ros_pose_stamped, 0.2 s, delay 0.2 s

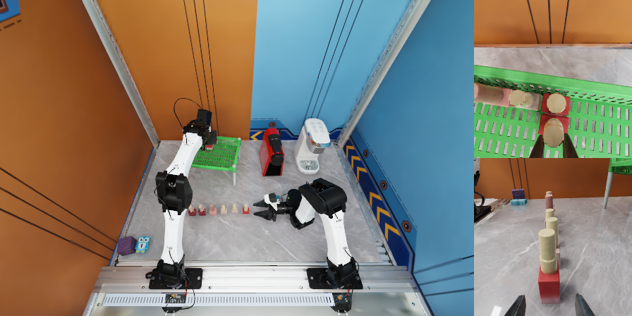R 274 -18 40, 0 100 -9, 100 -1 -2, 42. L 576 217 197, 62 1 -78, 0 -100 -1, 15. Camera -124 66 892, 64 0 -77, 0 -100 -1
right_pose: {position: {x: 0.2741, y: -0.0178, z: 0.0402}, orientation: {x: -0.529, y: -0.514, z: -0.473, w: 0.483}}
right_gripper: {position: 0.0419}
left_pose: {position: {x: 0.5764, y: 0.2165, z: 0.1970}, orientation: {x: -0.944, y: 0.003, z: -0.330, w: 0.004}}
left_gripper: {position: 0.0153}

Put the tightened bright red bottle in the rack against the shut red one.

right_pose: {position: {x: 0.2724, y: -0.0013, z: 0.0351}, orientation: {x: -0.528, y: -0.514, z: -0.473, w: 0.483}}
right_gripper: {position: 0.0422}
left_pose: {position: {x: 0.5762, y: 0.2166, z: 0.1939}, orientation: {x: -0.944, y: 0.003, z: -0.329, w: 0.004}}
left_gripper: {position: 0.0274}
